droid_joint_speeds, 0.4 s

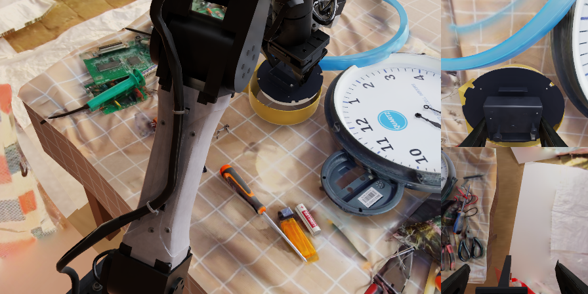R joints -14 76 98 -84 -6 -11, 272 -279 314, 49 -1 -87, -1 -100 0, 92. L joints 14 126 106 -63 2 19, 449 335 68, 14 1 -99, -10 -100 -3, 52. Camera -135 -2 687, 49 40 -78, 64 -77 0

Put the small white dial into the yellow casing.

[0.00, 0.00, 0.00, 0.00, 0.00, 0.00, 0.00, 0.01, -0.14, -0.35, 0.34, 0.02, 0.01, 0.55]
